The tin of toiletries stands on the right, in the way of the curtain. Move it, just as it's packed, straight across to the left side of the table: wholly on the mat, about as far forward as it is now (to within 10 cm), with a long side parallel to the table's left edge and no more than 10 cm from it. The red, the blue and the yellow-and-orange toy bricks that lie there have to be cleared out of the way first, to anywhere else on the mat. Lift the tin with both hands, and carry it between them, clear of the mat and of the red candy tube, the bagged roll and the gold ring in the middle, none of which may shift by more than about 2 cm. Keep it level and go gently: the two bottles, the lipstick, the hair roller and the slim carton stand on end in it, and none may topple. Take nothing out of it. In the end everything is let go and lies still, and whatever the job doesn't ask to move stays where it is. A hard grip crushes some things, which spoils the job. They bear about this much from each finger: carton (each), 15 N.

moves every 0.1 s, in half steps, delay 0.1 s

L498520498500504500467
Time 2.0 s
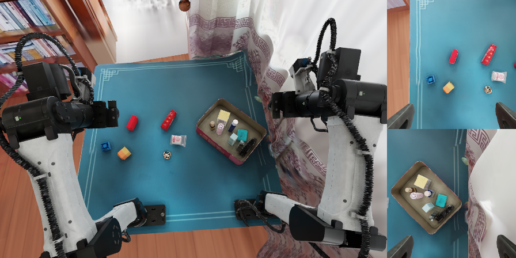C567 R568629327494590544600503507094 L433626316496587549600501506094

L497540495500510500467
L494564491500520500483
L493566493504530501500
L498546498510532502500
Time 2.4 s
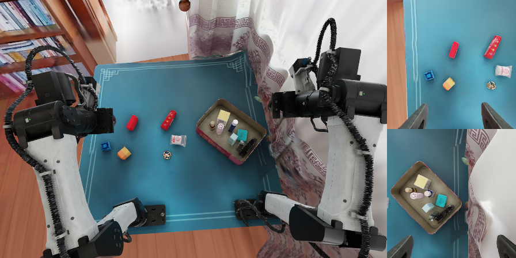C567 R568629327494590544600503507094 L432636314498590543600500503062

L501546504512538500500
L501552504512544500500
L504548503510540500500
L506552503510544500500
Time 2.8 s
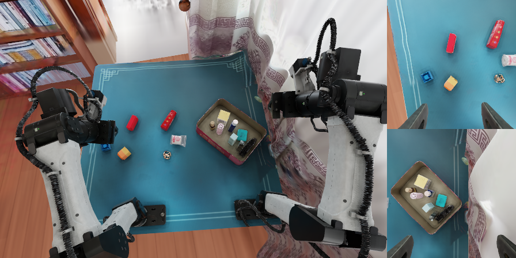C567 R568629327494590544600503507094 L430648312505591541599500489062

L505554505512546500500
L504548503510542500500
L504554501510544500500
L504560503511546498500
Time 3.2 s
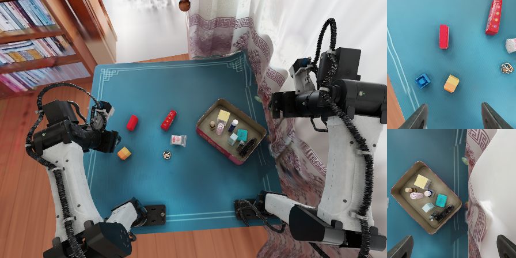C567 R568629327494590544600503507094 L429659310512591539596500472062

L504558501507540497500
L504564501505542495500
L502568502507546495500
L504562499505540495500
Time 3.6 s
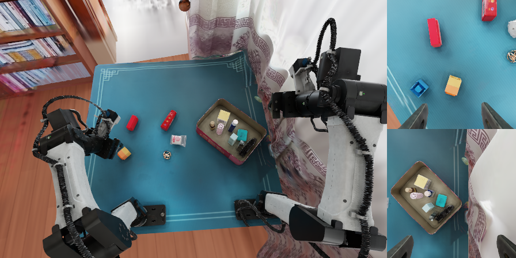C567 R568629327494590544600503507094 L428669309518591536590500456062

L505560497505538495500
L506548501507534495500
L506546499507530495500
L509542497505526493500
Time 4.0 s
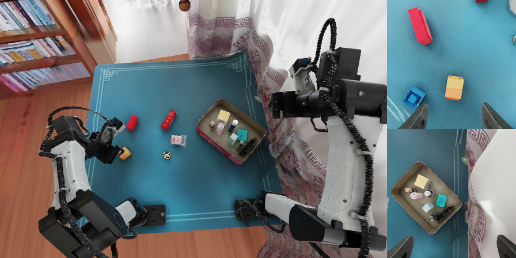C567 R568629327494590544600503507094 L426679308523592532581499442062

L511530498505522493500
L510524500505516493500
L511520498504512491500
L513520496502510490500
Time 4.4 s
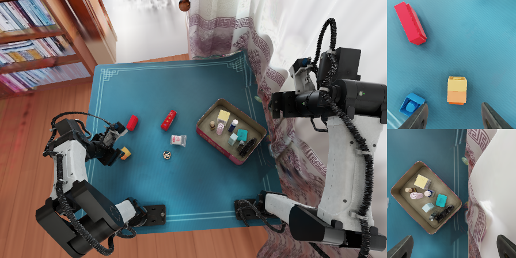C567 R568629327494590544600503507094 L426685308525592531576502435062

L513520494502508490500
L515520495502508490500
L513520494502508488500
L513516494500506488500
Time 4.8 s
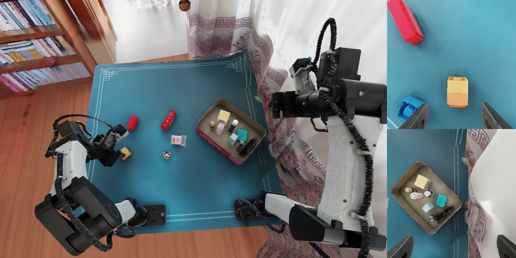C567 R568629327494590544600503507094 L425687308525592530574502432062

L515510495500504488500
L517504495500504488500
L517502495500504488500
L517502495500502488500
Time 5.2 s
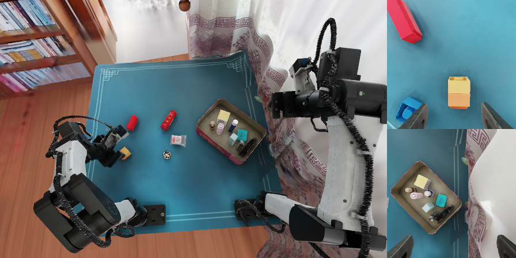C567 R568629327494590544600503507094 L425689308525592530573502431062

L517502495500502488500
L517502495500502490500
L514502492499502492500
L512502492497500493500
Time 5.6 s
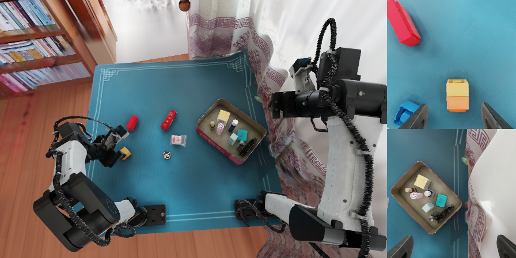C567 R568629327494590544600503507094 L426689309528591531572501431062

L507500493
L505500493
L503500494
L503500496
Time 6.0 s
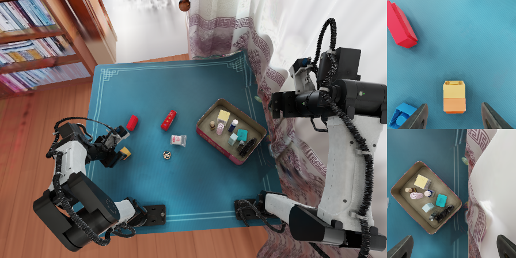C567 R568629327494590544600503507094 L427689308530590530572499430062

hold
hold
hold
hold
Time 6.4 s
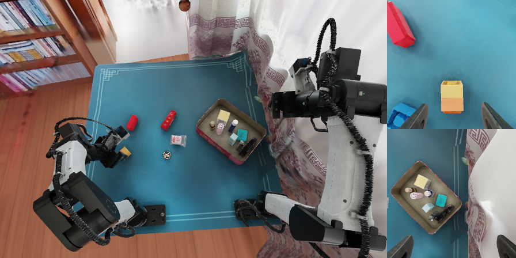C567 R568629327494590544600503507094 L427689308531590530572498430062

L499516504
L501530506
L501540506
L498538512
L493530519507500507500
L492524523509500508500
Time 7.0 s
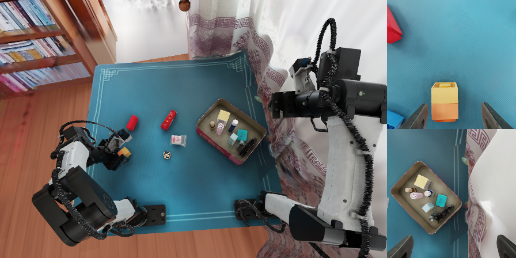C567 R568629327494590544600503507094 L428695306533590527572494431062

L492522521507500507500
L493520519507500507500
L493520517507500505500
L493520517505500505500
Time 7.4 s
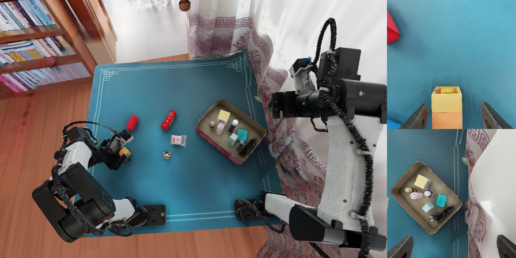C567 R568629327494590544600503507094 L428698307532590528572495431062

L493514515505500505500
L493508515505500505500
L494504513507500505500
L496504513505500505500
